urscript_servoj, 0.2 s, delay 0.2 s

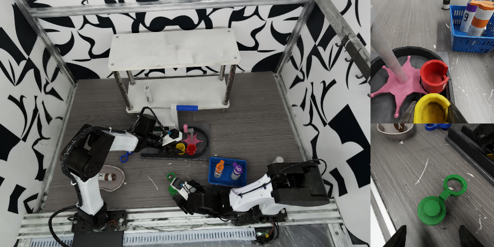R joints 87 80 16 21 27 21, 88 -6 48, 48 64 -60, 81 -59 2, 66. L joints -31 111 50 11 53 43, 278 -13 55, -6 -88 -47, -100 7 1, 38. Camera -144 -34 933, 53 -1 -85, -5 -100 -2
servoj([1.5221, 1.4018, 0.2861, 0.3745, 0.4759, 0.3639]) # right
rq_move(80) # right
servoj([-0.5409, 1.9428, 0.8745, 0.1971, 0.9245, 0.7481]) # left
rq_move(155) # left

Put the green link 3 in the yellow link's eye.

servoj([1.4480, 1.6414, 0.3449, 0.6047, 0.4160, 0.3064]) # right
servoj([-0.5292, 1.8918, 0.8757, 0.0942, 0.9392, 0.7886]) # left
rq_move(81) # left
